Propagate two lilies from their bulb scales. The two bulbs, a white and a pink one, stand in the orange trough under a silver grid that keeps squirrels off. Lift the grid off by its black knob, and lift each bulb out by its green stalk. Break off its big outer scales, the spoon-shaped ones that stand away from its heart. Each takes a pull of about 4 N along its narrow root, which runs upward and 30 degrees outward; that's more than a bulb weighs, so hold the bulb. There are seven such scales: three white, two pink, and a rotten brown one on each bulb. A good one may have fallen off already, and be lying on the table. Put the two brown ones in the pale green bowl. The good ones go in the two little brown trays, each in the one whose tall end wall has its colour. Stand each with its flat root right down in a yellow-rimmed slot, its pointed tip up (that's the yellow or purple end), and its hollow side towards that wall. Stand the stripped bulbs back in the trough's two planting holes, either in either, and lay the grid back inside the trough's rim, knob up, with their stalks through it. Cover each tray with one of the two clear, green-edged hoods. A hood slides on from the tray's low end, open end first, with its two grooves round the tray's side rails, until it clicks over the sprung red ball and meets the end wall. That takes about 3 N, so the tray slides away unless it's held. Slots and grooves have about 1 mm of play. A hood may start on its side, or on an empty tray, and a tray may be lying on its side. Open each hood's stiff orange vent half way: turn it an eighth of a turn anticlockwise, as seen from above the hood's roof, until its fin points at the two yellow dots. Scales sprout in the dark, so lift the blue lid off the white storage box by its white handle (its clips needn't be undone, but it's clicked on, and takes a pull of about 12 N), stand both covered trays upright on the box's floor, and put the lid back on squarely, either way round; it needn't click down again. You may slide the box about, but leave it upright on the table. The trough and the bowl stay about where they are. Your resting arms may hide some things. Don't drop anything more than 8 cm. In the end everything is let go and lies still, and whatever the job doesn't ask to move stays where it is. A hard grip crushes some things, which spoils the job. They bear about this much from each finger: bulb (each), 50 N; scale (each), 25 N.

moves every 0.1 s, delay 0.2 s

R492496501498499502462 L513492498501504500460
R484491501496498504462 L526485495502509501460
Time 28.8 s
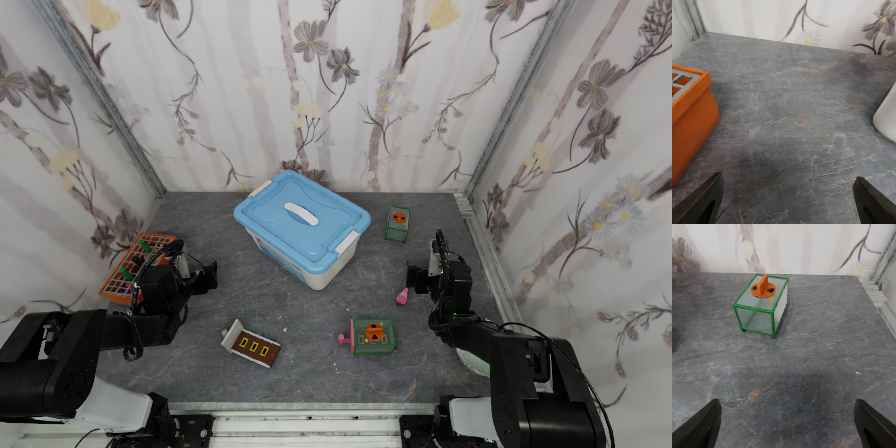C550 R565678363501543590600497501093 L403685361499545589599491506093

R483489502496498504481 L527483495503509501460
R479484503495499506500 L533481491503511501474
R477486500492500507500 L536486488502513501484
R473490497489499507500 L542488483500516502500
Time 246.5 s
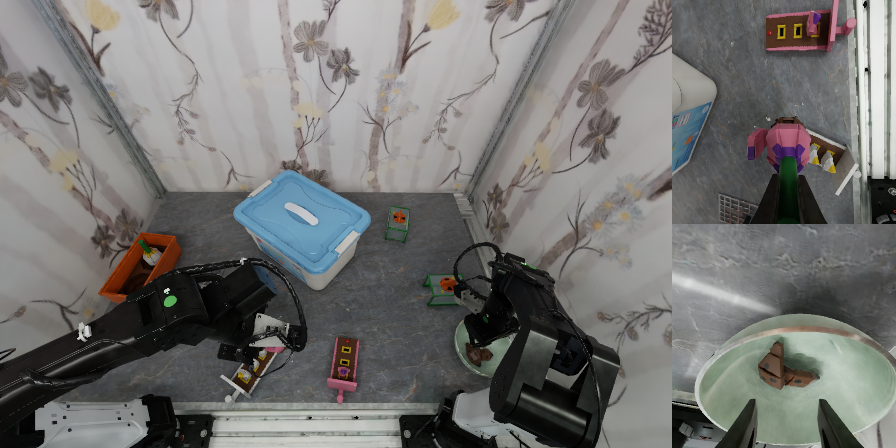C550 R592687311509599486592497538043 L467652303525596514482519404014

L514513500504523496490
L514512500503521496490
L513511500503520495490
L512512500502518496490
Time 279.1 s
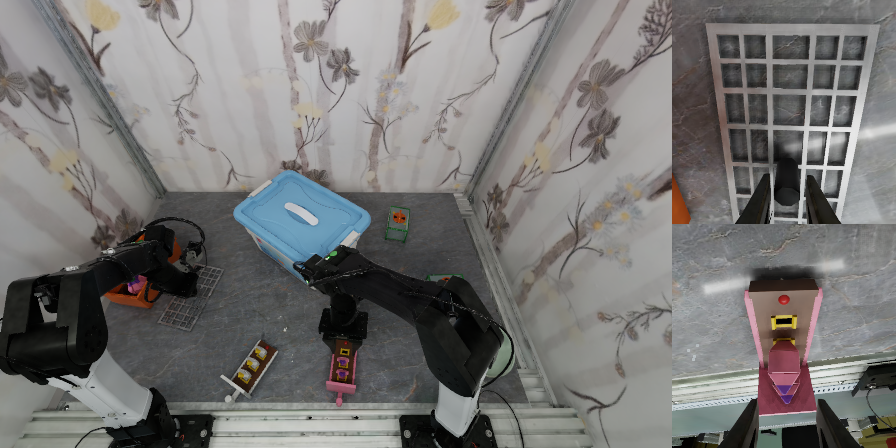C550 R507681301505592461599490489041 L396698345505599512597498476026

L500499502
hold
hold
hold
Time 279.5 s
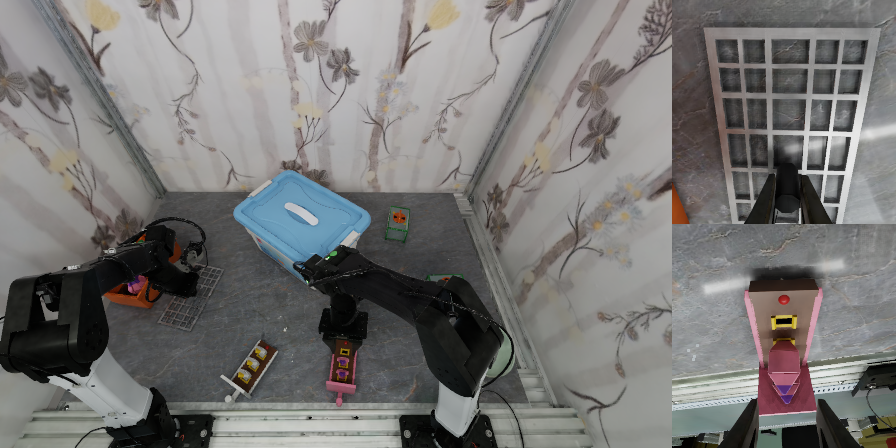C550 R507681301505592461599490489041 L396698346505599513597499476019

L500499500500500500482
L500499500500500500482
L500499500500500500485
L500500500500500500485
L500499500500500500485
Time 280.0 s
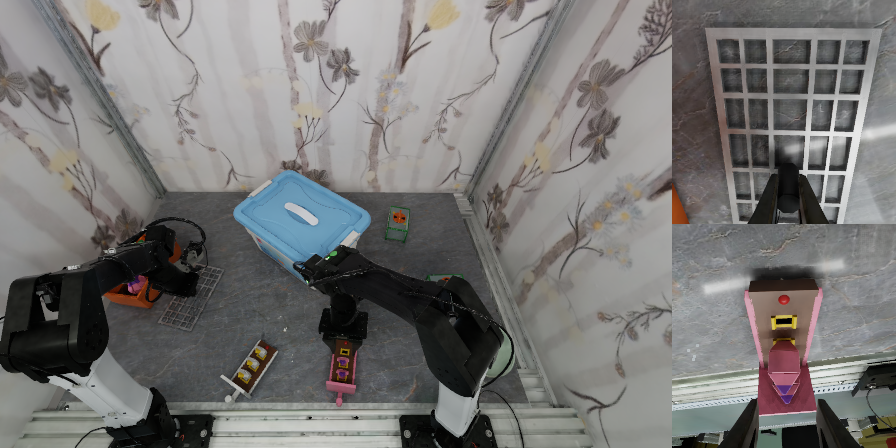C550 R507681301505592461599490489041 L396698346505599513597499476016

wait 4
L500481502503500500490
L499463504505500501490
L499446505505500500490
L498433507504500500490
L496429504
L495432497
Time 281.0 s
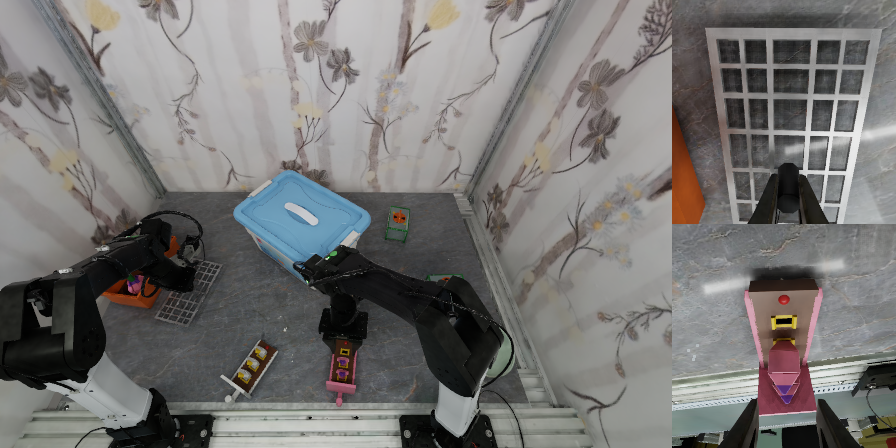C550 R507681301505592461599490489041 L396689348504599515597499475016

L484443495494498500490
L473450498493497500490
L463467502493496500490
L460487502492496499490
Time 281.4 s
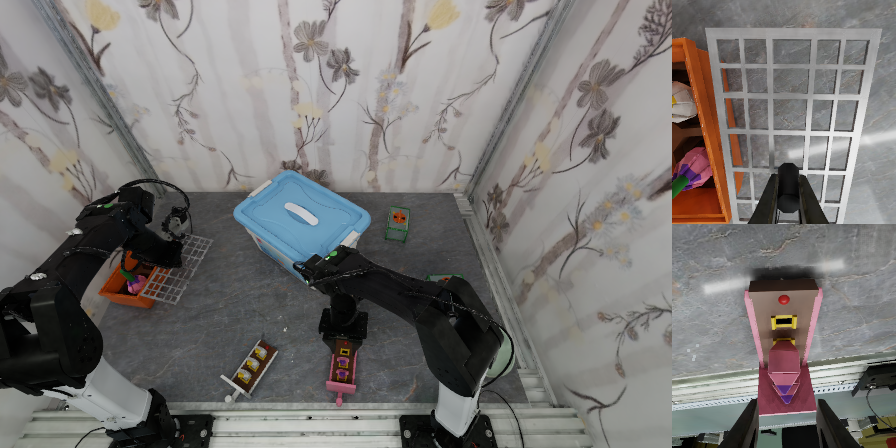C550 R507681301505592461599490489041 L393667353504598520597501476016

L462497501491497499490
L476500499493499499490
L474498502497500500490
L470497501498499500490
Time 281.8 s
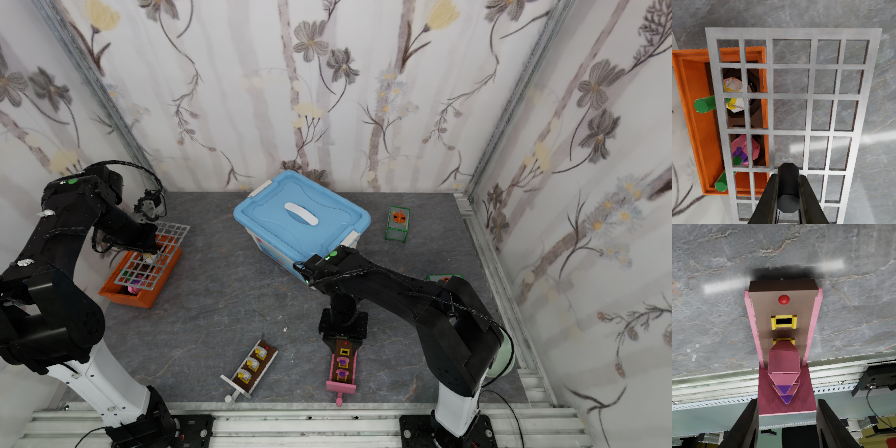C550 R507681301505592461599490489041 L380660357502599516598501482016

L465497506
L470499504
L476504501498499500490
L482507499
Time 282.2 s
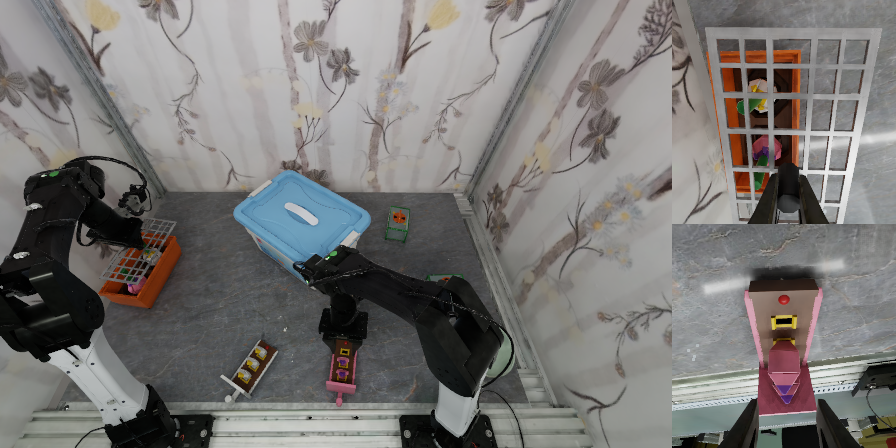C550 R507681301505592461599490489041 L370659359502599516599501484016

L483507501
L482507501499499500490
L486505499
L492506499
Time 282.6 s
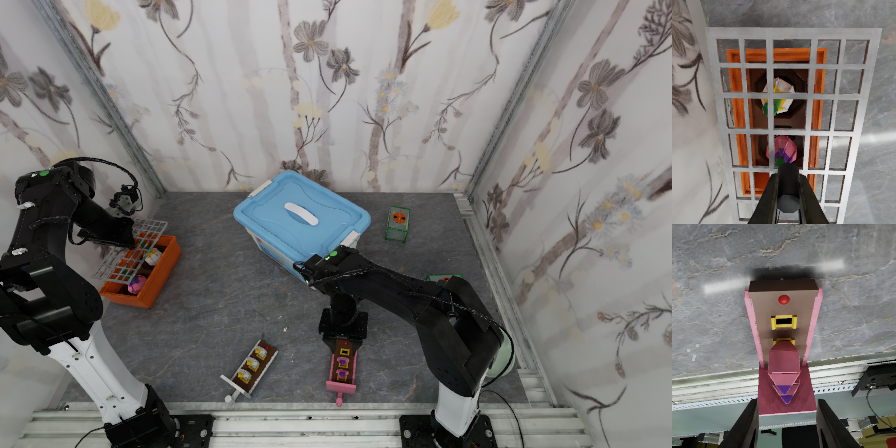C550 R507681301505592461599490489041 L364661360502599514599501484016

L496507500
L496509500
L497512500
L497513500
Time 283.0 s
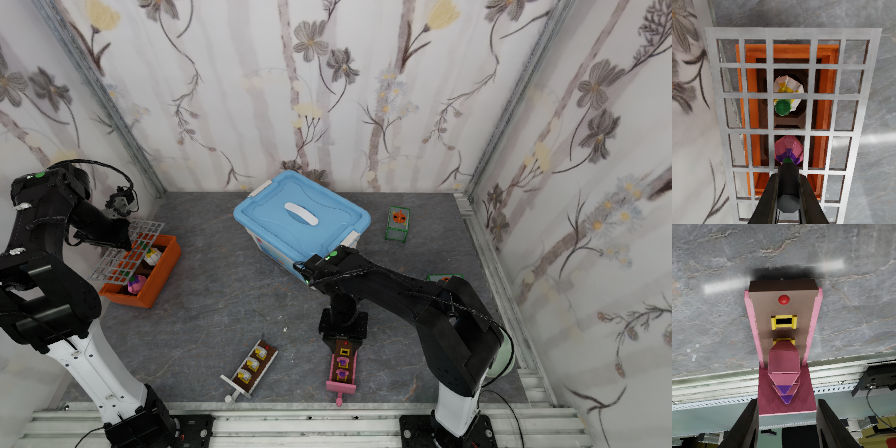C550 R507681301505592461599490489041 L362662360501599514599501485016

L497511500
L497507501
L497504501
L497501501
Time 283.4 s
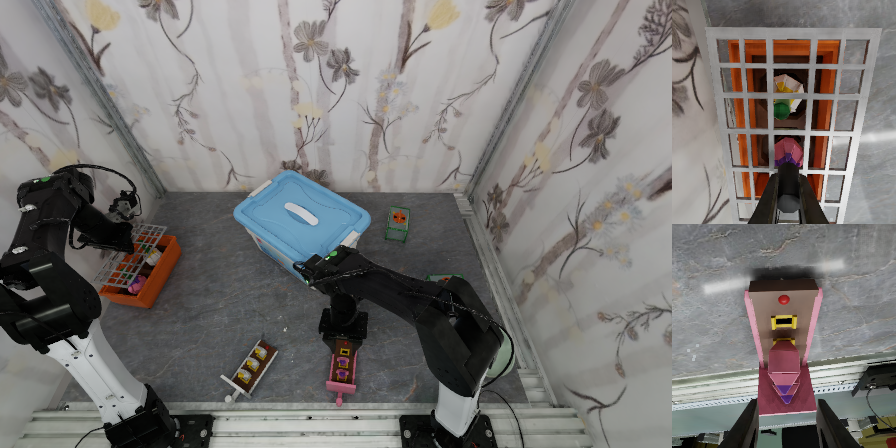C550 R507681301505592461599490489041 L363665359502599513599500485016

L497502500
L498502499
L498502499
L498501499
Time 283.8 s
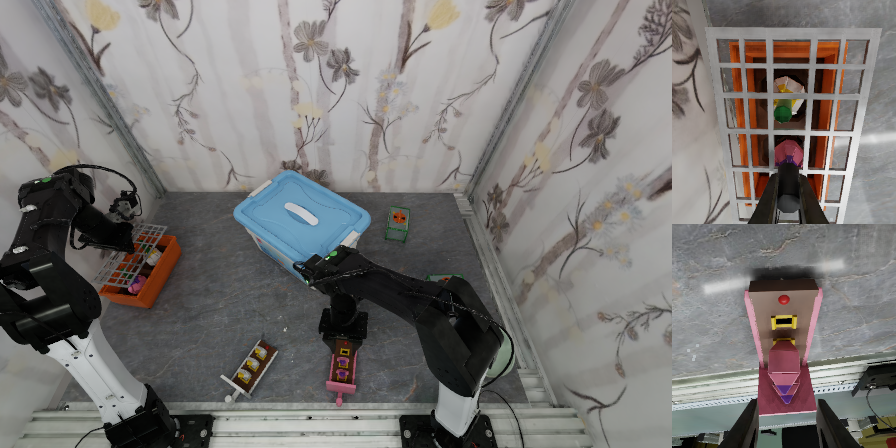C550 R507681301505592461599490489041 L362665360502599514599500485016

L498499499
L498498499
L499498499
L500498499
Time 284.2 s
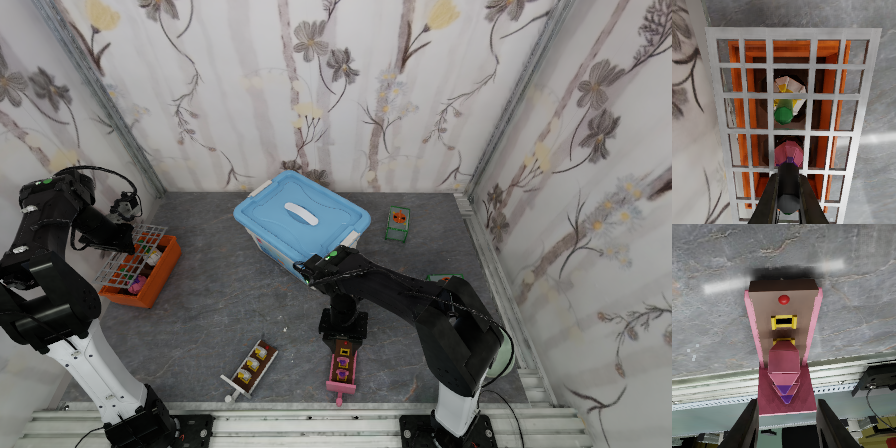C550 R507681301505592461599490489041 L362666360502599513599500485016

L500498500
L501498500
L501497500
L500497500
L499497499500499499490
L498496498500498498490
L498496498
L498496498
L500496500
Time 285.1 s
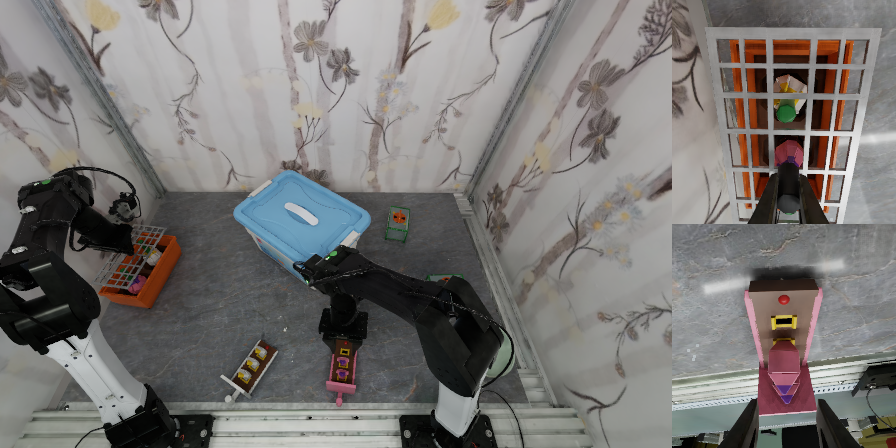C550 R507681301505592461599490489041 L361666359502599513599500486016

L501496501
L501496501
L500496501
L500498501
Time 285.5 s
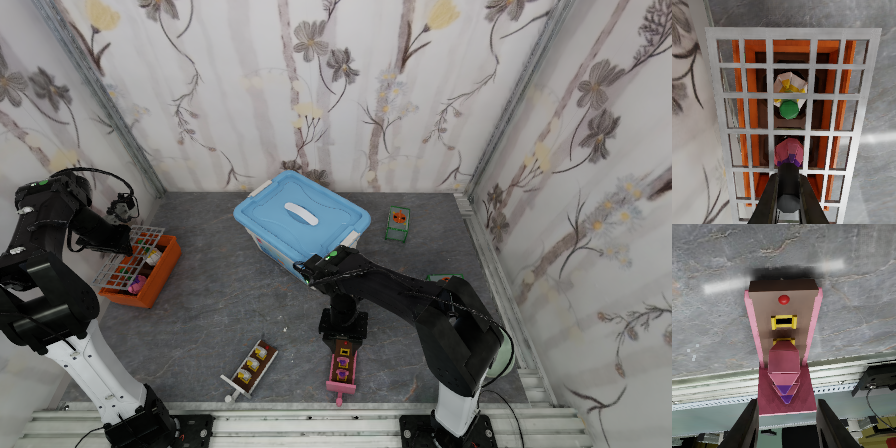C550 R507681301505592461599490489041 L361666359503599513599499487016

hold
L501502500
L500502500
L500502500
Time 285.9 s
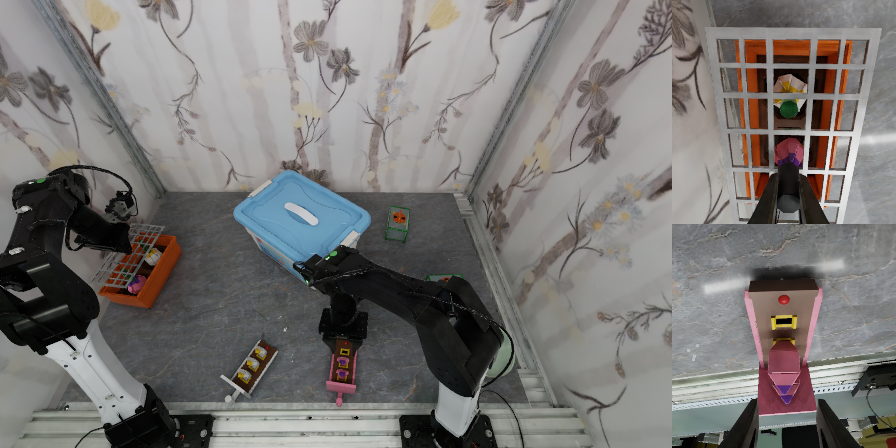C550 R507681301505592461599490489041 L361665359503599514599499486016

L500502501
L500503500
L500503500
L500503500
L500503500
L500507500
L500512501
L500514500
L500514500
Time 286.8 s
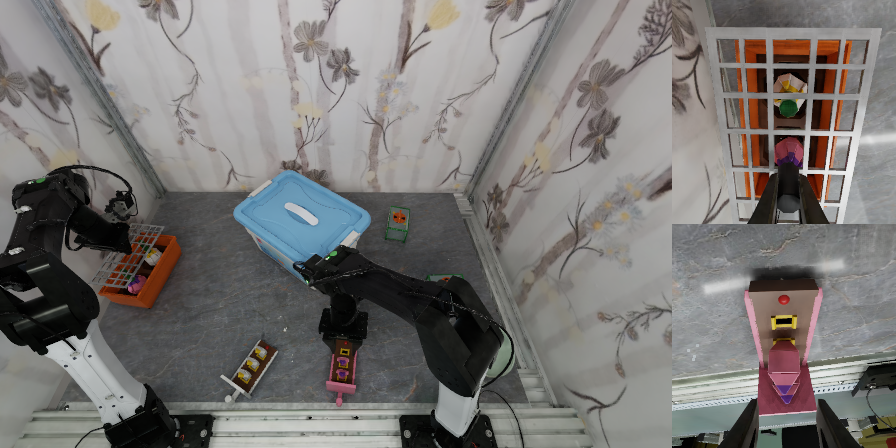C550 R507681301505592461599490489041 L361665359503599514599499487016

L499514501
L498514502500499500490
L498516502
L498516502
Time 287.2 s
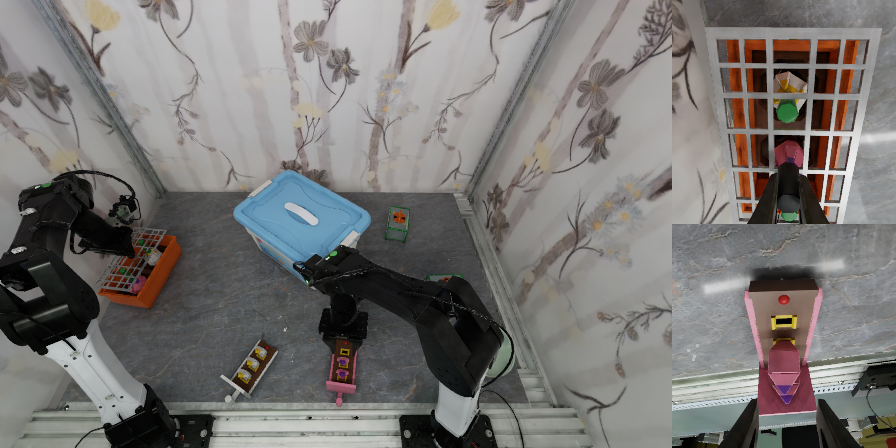C550 R507681301505592461599490489041 L361669359504599513599498487016

L499517501
L499513501
L499511501500501500490
L499511500
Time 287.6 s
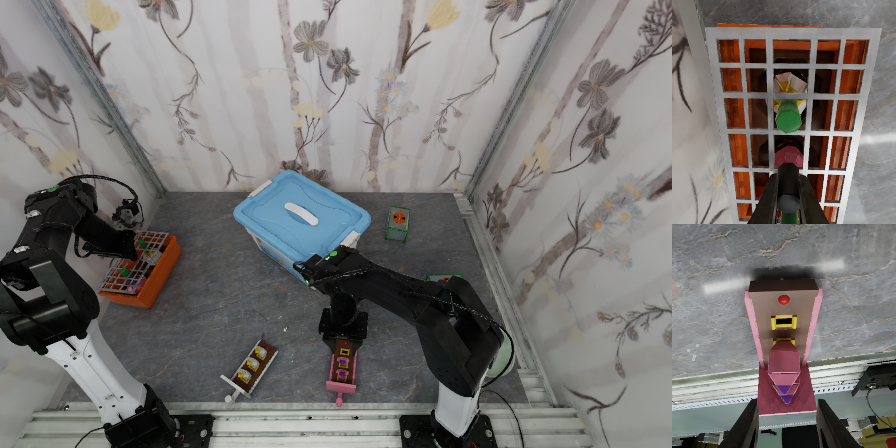C550 R507681301505592461599490489041 L361672359504599513599498488016

L500514499500502500490
L500513498
L499510499
L499507500
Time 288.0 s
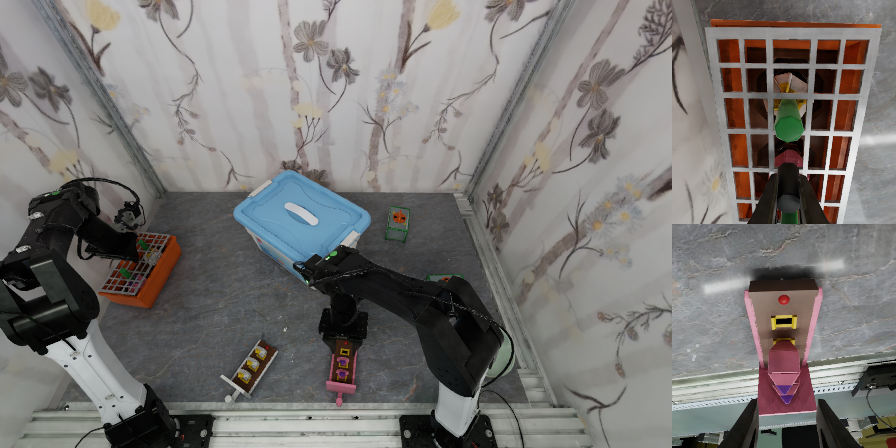C550 R507681301505592461599490489041 L361675359504599512599498488016

L499505500
L499504499
L499503500
L499503499
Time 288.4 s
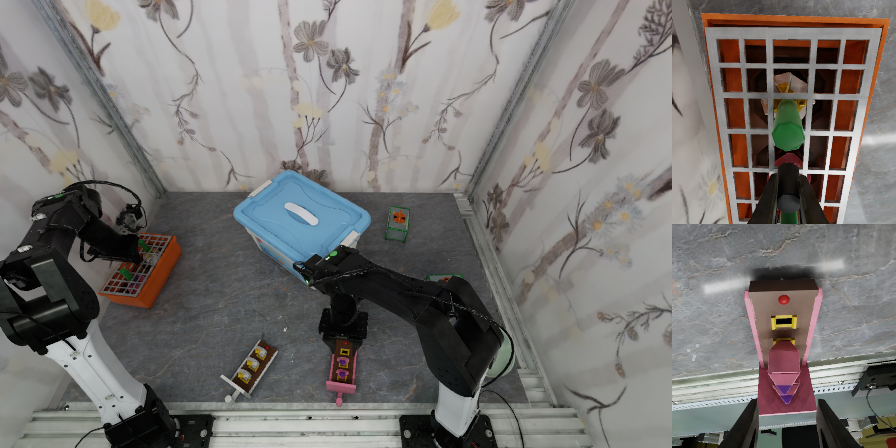C550 R507681301505592461599490489041 L361677359504599513599498488016

L500503499
L500502499
L500501499
hold
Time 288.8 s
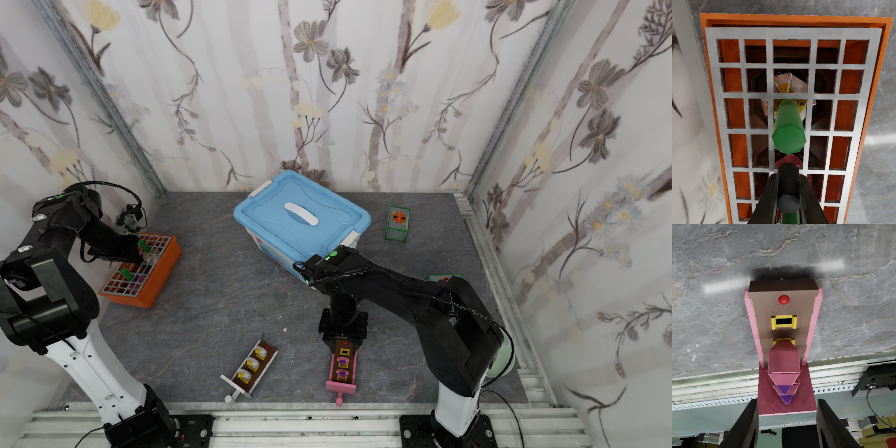C550 R507681301505592461599490489041 L361677359504599513599498487016

hold
L500500501
L500500502
hold
hold
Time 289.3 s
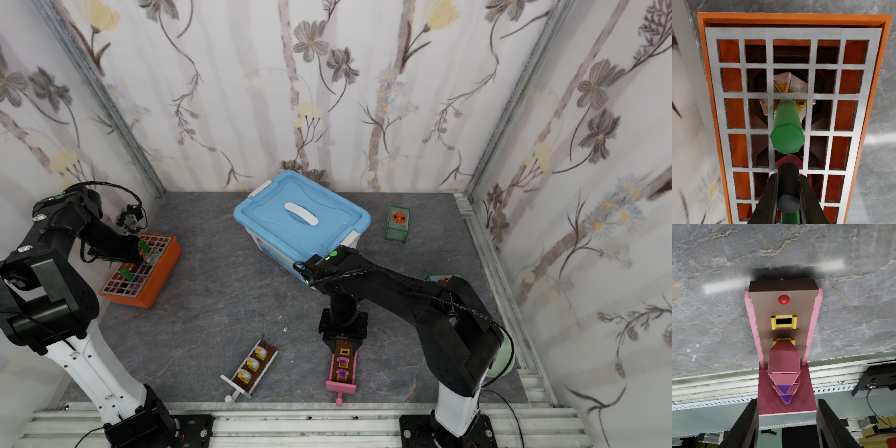C550 R507681301505592461599490489041 L361677359504599513599498486016

hold
L500500502
hold
hold
hold
hold
L500500503
L500500504500501500490
L500500504
L499500503
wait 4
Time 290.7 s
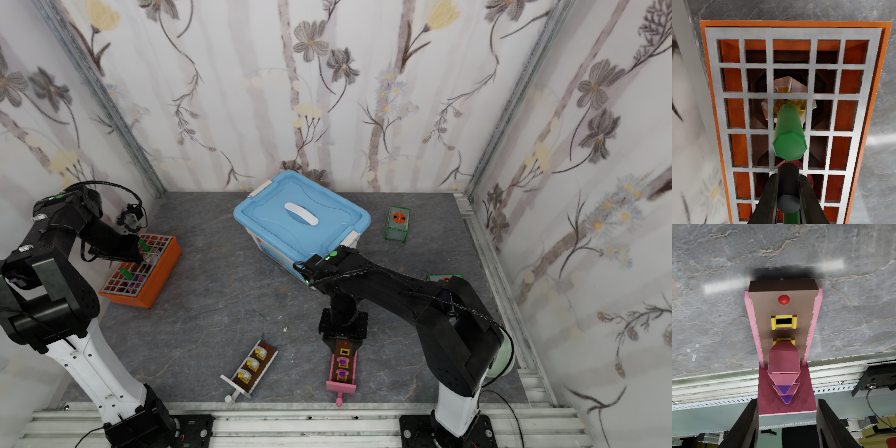C550 R507681301505592461599490489041 L361677360504599513599498486016

hold
hold
hold
L501501497
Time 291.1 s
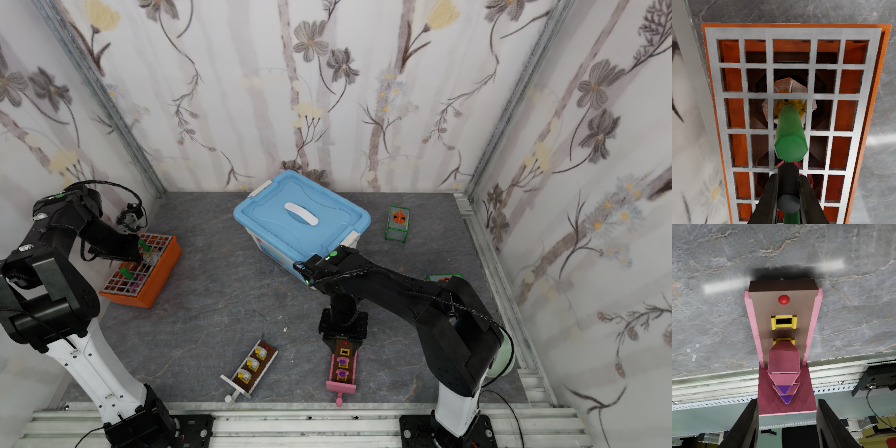C550 R507681301505592461599490489041 L361677360504599513599498486016

L502501496
L502502496
L502503495
L502503495498500500490
L502504494
L502505495
L502506496
L502507496
L502508496
L502508496
L502508496
L502508496
L502508496
L502508496
L501507497
L501507497
L501507497
L501507497
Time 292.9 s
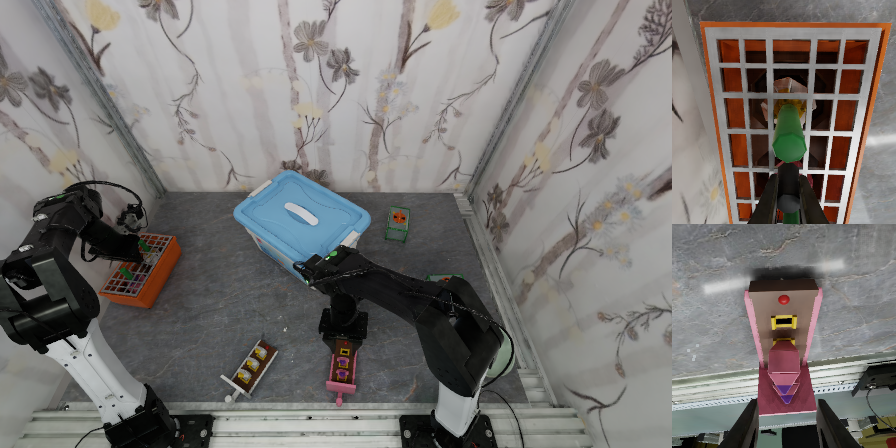C550 R507681301505592461599490489041 L361677360504599514599498486016

L501507497
L501506497
L501506497
L501506497
L501505498
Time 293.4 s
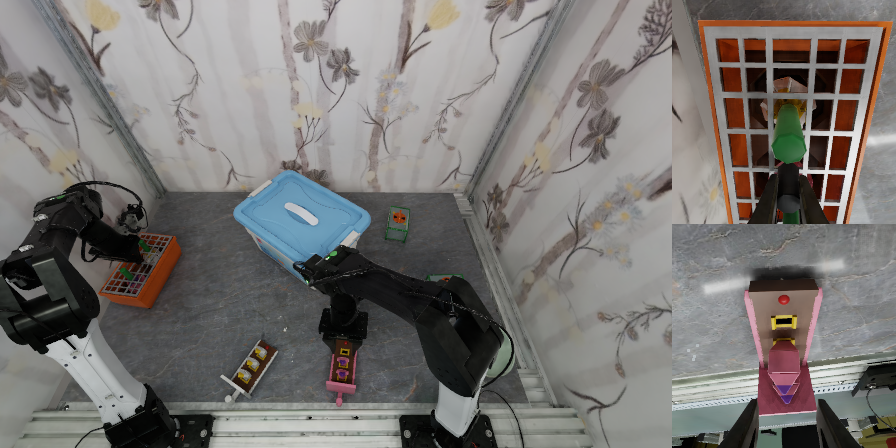C550 R507681301505592461599490489041 L361678360504599513599498486016

L501505498
L501505498
L501505498
L502505498
L502505498
L501505498
L501505498
L502505498
L501503497
L501502496
L501502495
L501502493
L501502494
L500501494498499499490
L501502496
L501503497
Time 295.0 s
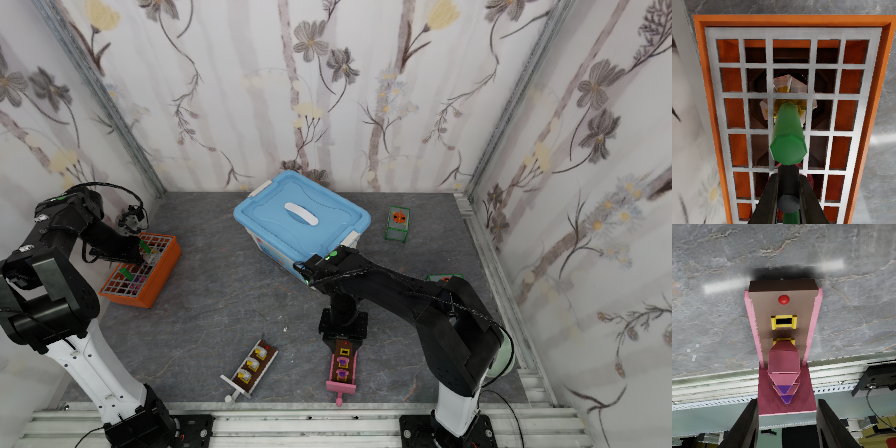C550 R507681301505592461599490489041 L361678359504599513599498485016

L501503498
L501503499
L501503499
L501503499
L501503499
L501503499
L501503499
L501503499
L501503498
L501503498
L501503498
L500503499
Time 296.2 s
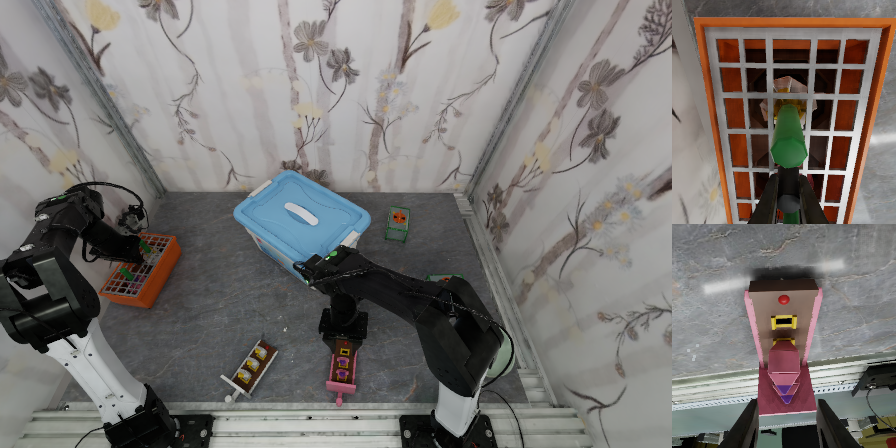C550 R507681301505592461599490489041 L361678360504599513599498485016

L500503499
L500503499
L500503499
R503495509501504500495 L500503499499500499517
R506490517501508500495 L500502499499500499517
R512484528502514500493 L500489499501500500515
R500500500500500500493 L500500500500500500500
R500500500500500500493
R497502494499497500493
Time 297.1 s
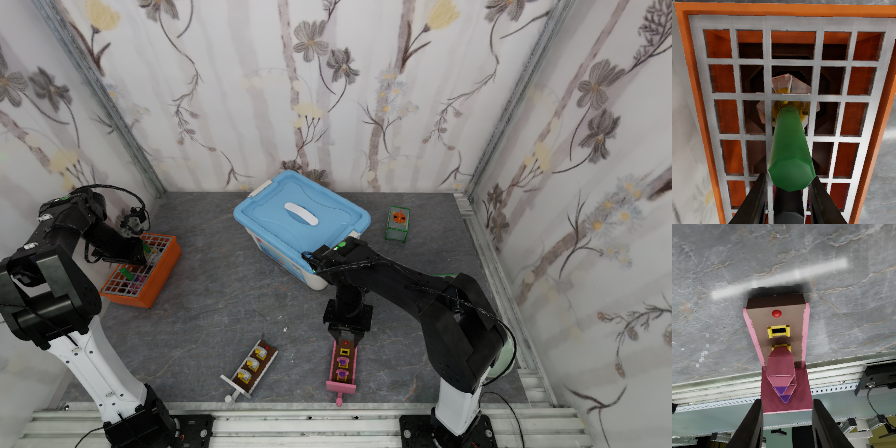C550 R510679307501592462598491481033 L361681359505599510599496486031

R498499501500500501494
R499499502
R499499502
R499499502
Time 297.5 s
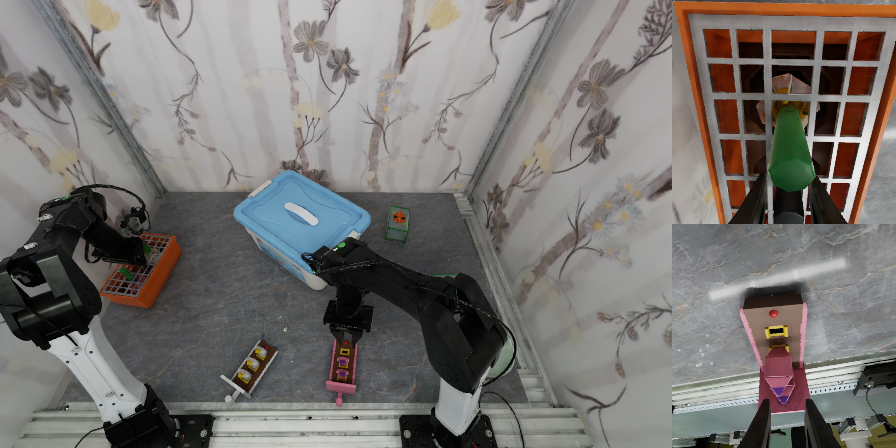C550 R510680305503592461598490483024 L361681359505599510599496486032

R499499502
R499499501
R498499501
R498499501
R501495507501503501500 L500484499502500501500
R504492512501506501500 L500470498503500502500
R506490515501508500500 L500459499505500502500
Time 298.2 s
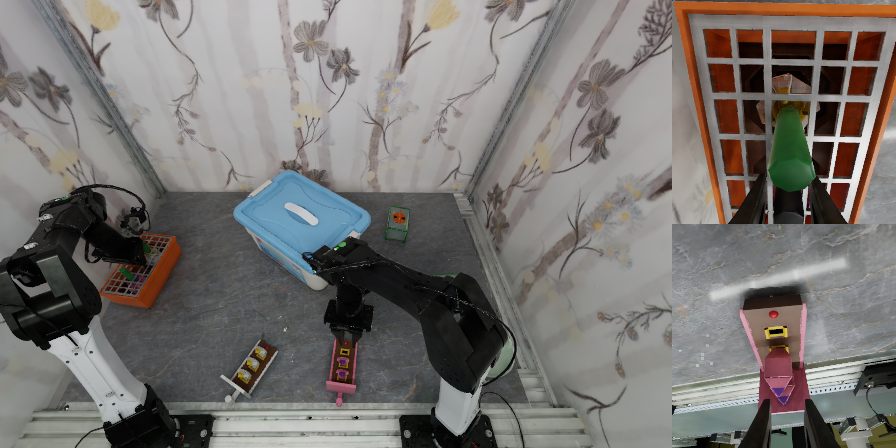C550 R510680306502592461598490482024 L361681359505599510599496486032

R512486520501512499500 L499461500503500501500
R517483525501515499500 L497464502503500501500
R516486521500514498500 L497471502502500501500
R519488520500515498500 L502466497503500501500
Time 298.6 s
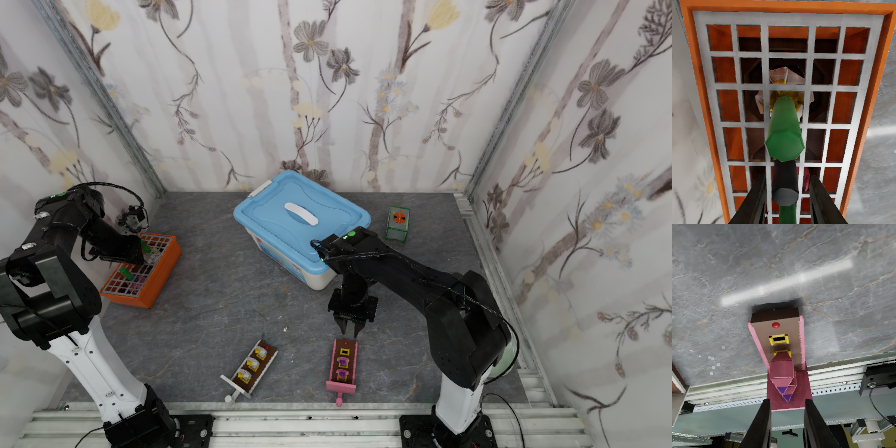C550 R511676312497593464596493474024 L361677358506600508599496486032

R520490519499516497500 L505456494504500502500
R520491519499516497500 L506448494506500503500
R523492522500518498500 L514446488507500505500
R525496521500518498500 L524449480506500505500
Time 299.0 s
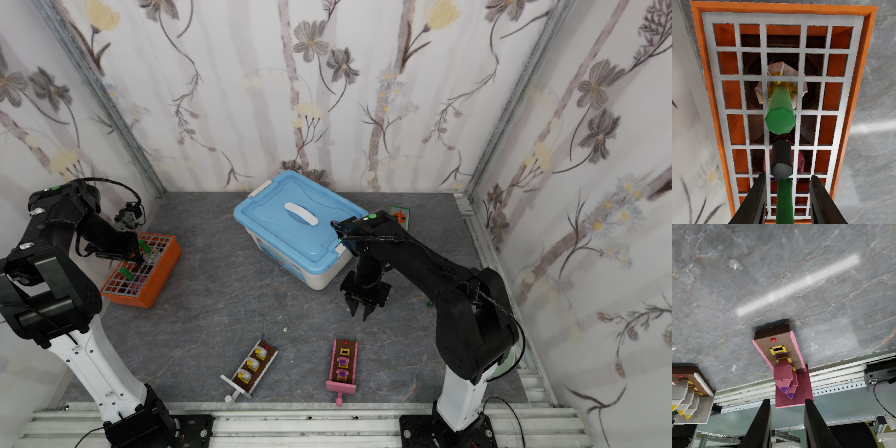C550 R517672321491594466591494459024 L362673357507600505599494487032

R524498520499517498500 L531452474505500505500
R524499520500517498500 L536459476504499505500
R523500520500516498500 L537468479503497506500
R525503519499516498500 L540474481502496506500
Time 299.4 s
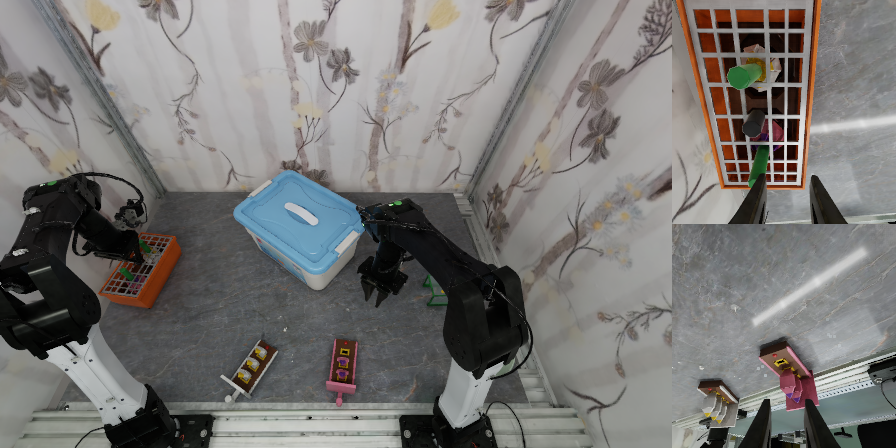C550 R525670328485594470582495443024 L369665352505600504599495485032

R517503514499512498500 L528476487503496505500
R518504514499513498500 L528476491504496506500
R520505514499513498500 L530478494504495508500
R525505517500515498500 L537480493503495509500
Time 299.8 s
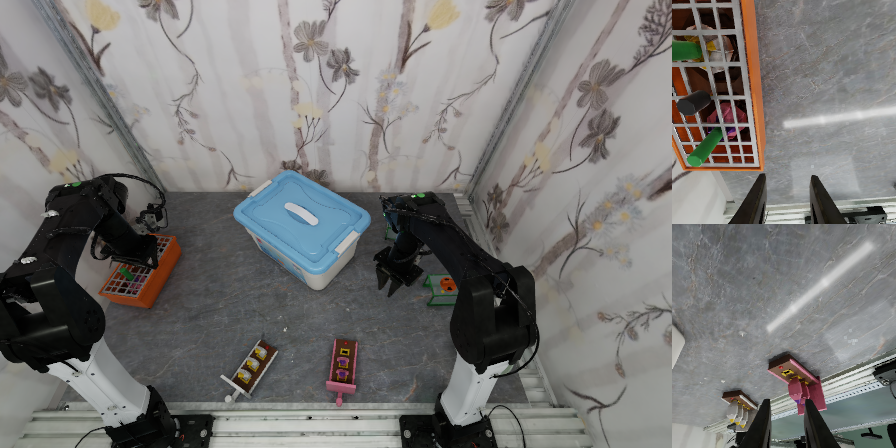C550 R533669334481595474572495431024 L382664347503600499599497484032

R521505515500513498500 L531479495504496507500
R521505515500513498500 L529479495506494508500
R523506516500514498500 L528480494506493509500
R527506518501515498500 L534480493506493511500
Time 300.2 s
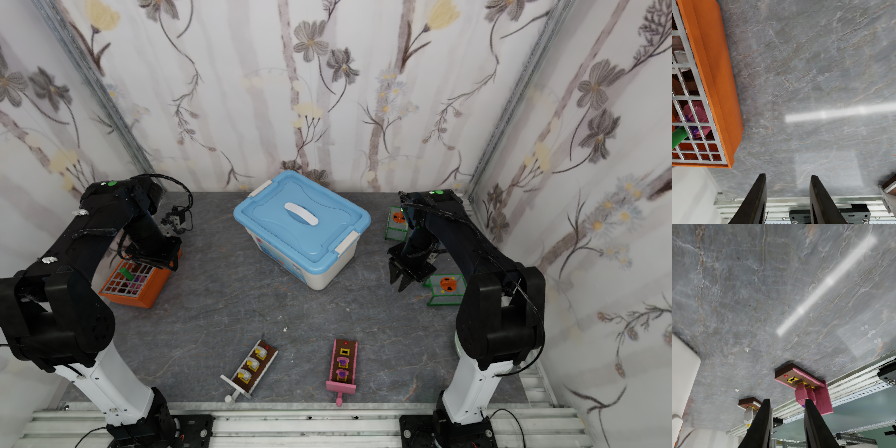C550 R540669338479595477562495422024 L395665346497600495599502484032

R523506516500513498500 L530479496507495508500
R524506514500513498500 L528480494508494508500
R526506514501514498500 L527481491509493509500
R530506514501515498500 L532481490510494511500
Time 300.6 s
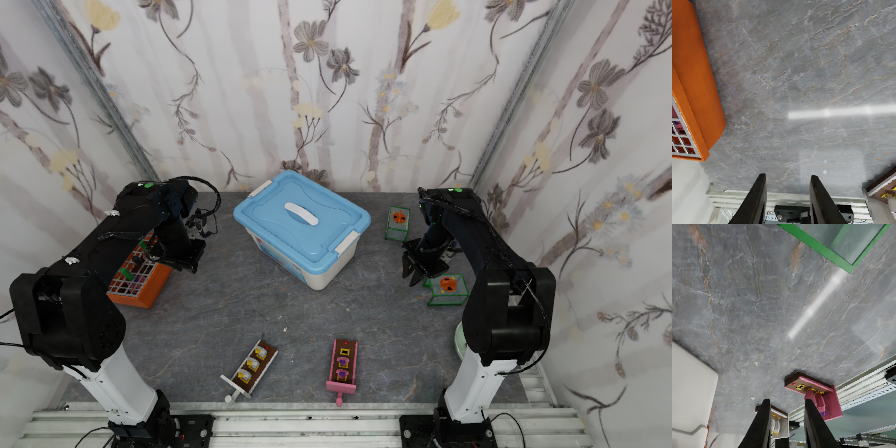C550 R548669342476595481551496414024 L407665345489599494598510484032

R525506512500513498500 L527479492510495508500
R525505512500513498500 L525478491512495508500
R527505511500513498500 L524478489513494508500
R532506511501515498500 L529479486514494510500
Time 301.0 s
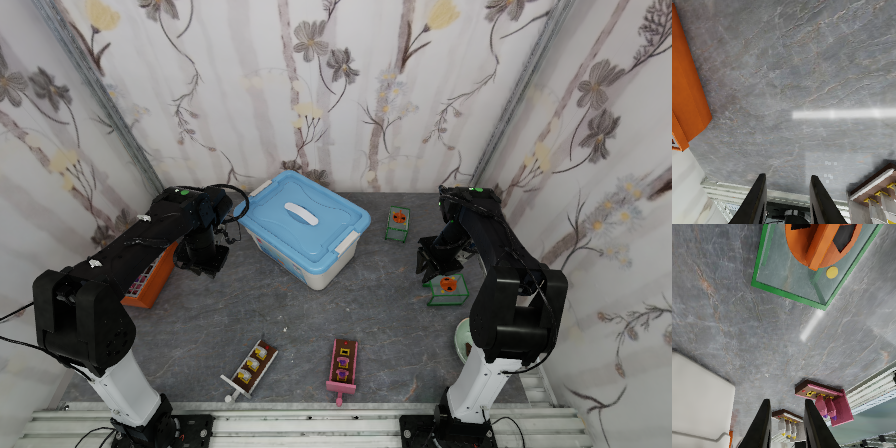C550 R556669345474596486539496408024 L419666342480598495597519484032

R527506510500513498500 L526478489513496507500
R525506509500512498500 L523477488515495506500
R524506508500512498500 L521478486516494506500
R527506507500513498500 L526478483517495507500
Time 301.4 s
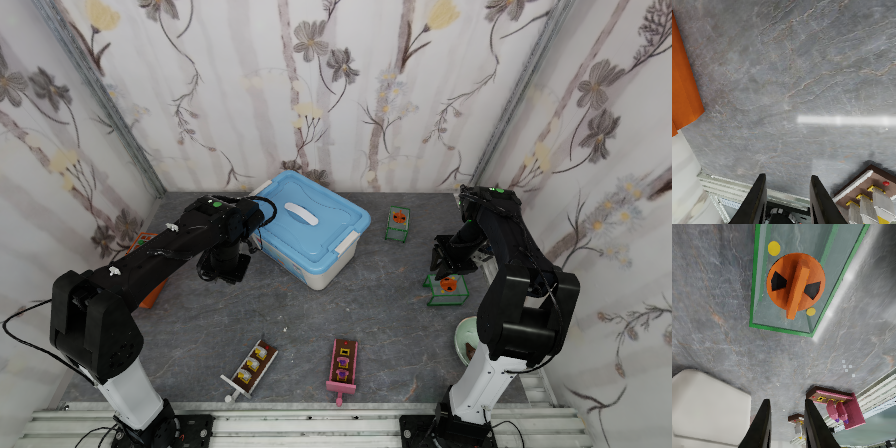C550 R565669347473596490526497403024 L431666338472596500595528485032

R524506507500511498500 L523477486516497505500
R519506506500509498500 L521476485518496503500
R515506506500507498500 L519477483519496503500
R515506505500507498500 L523476480521496503500
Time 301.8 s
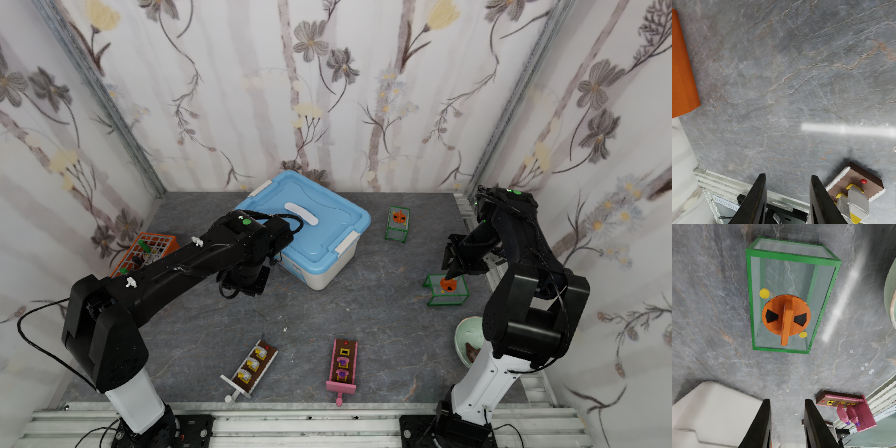C550 R572669347473596494515498401024 L441666333465593509592536487032

R512506505500506498500 L520475484519498501500
R513506505500506498500 L518474484520497499500
R513506505499506498500 L516474482521497499500
R514505505499506498500 L520474478523498498500
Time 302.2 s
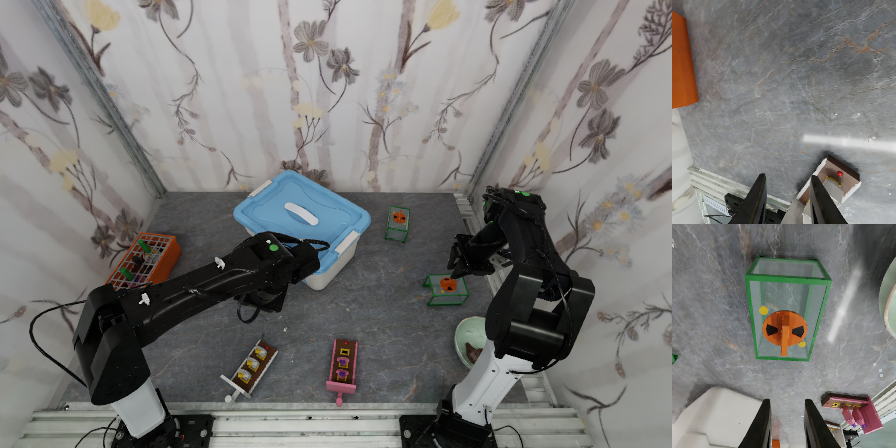C550 R575669348473596496510498401024 L451666326461590520590542489032

R512506504499505499500 L516474482519499497500
R508506503499504499500 L514473482520499495500
R504506503499503499500 L513473481521498494500
R503506503 L516472477523500493500
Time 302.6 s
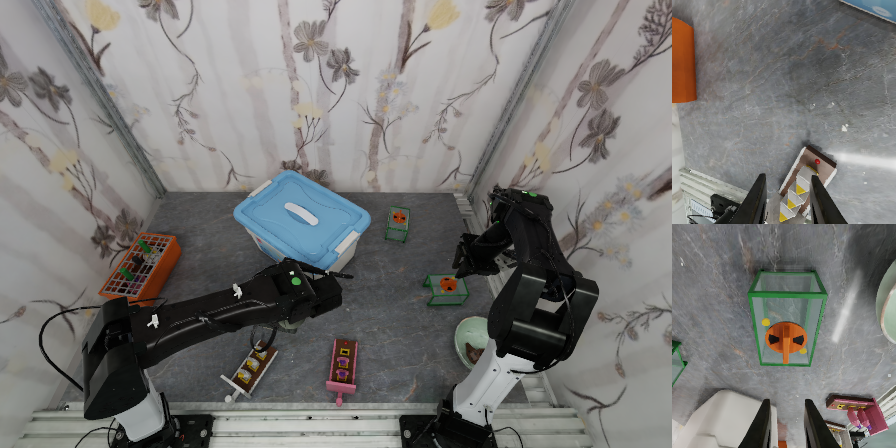C550 R578668348473596497506499400024 L460666318460586533589544492032

R503507503 L520471471524503490500
R503506503 L518471471524502488500
R502506503 L514471476522501487500
R502505502 L514469476522502485500
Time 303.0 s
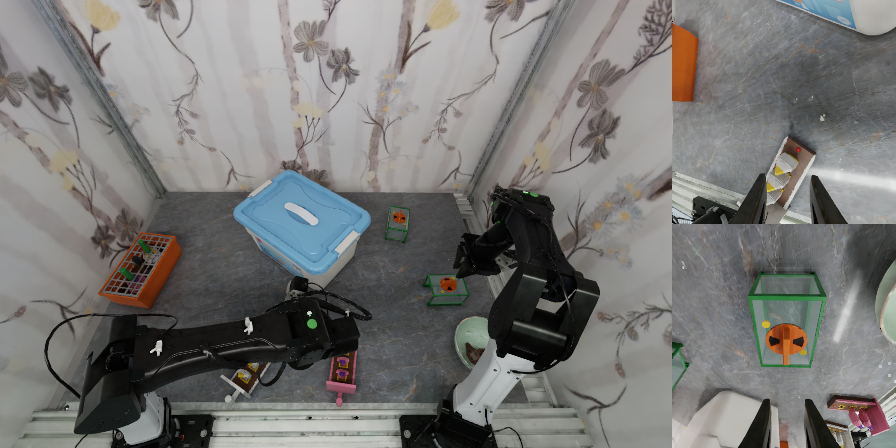C550 R579669349473596498505499400024 L469665306465579551590543495032

R501503501 L513469474521503483500
R501501500 L511470476519503484500
L512472475518504482500
L514474476517504480500
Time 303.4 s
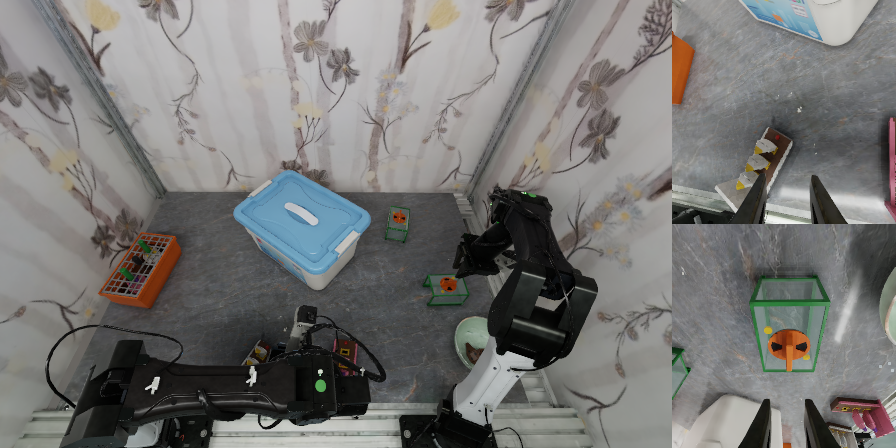C550 R579670349474596497504498400024 L475664297475573563593536495032

L513476479515504482500
L518483479514504481500
L523490481512504481500
L527498479512505481500
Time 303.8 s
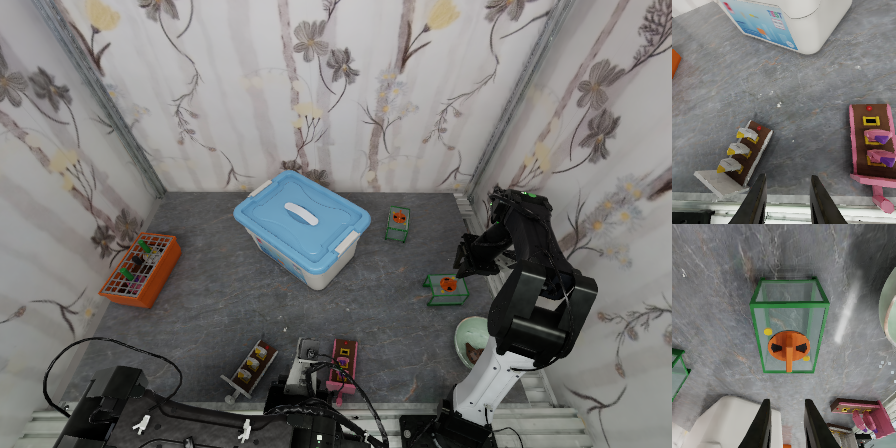C550 R580670349474597497504498400024 L480663287489567573596525492032

L521497486509504484500
L523502491507503486500
L525507496506502486500
L531515495506502487500
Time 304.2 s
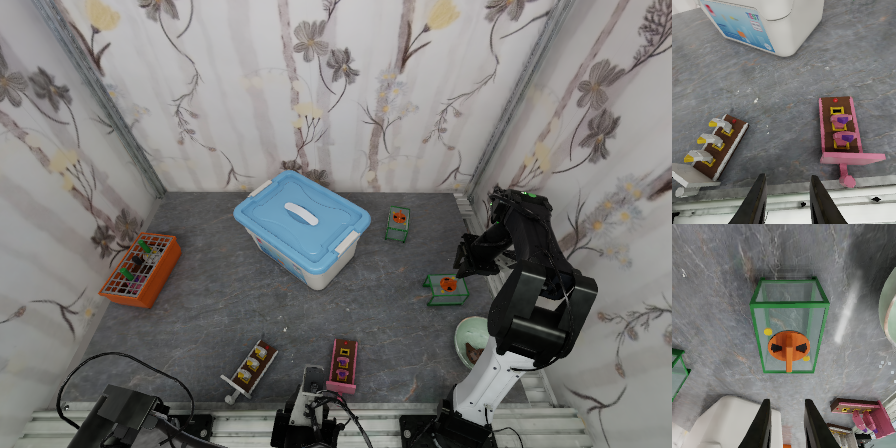C550 R580670349474597497504498400024 L487667279501562579598515488032

L525510496505502489500
L524508495505503489500
L522503497504503489500
L521504498504502490500
